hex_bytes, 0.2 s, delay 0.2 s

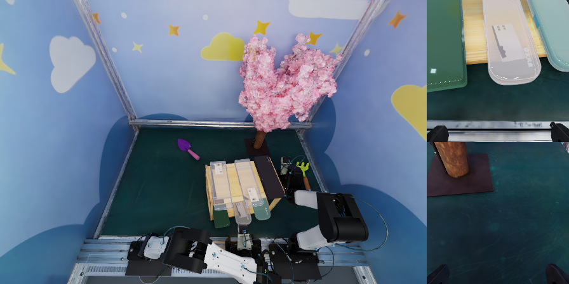R 381 830 494, 8 55 83, 100 -4 -7, 92. L 134 827 166, 3 63 77, 100 -7 2, 92. Camera 899, 2 77 64, 100 -2 0

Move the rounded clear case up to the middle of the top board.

80080080080080080000080485E8038027FE7E3000
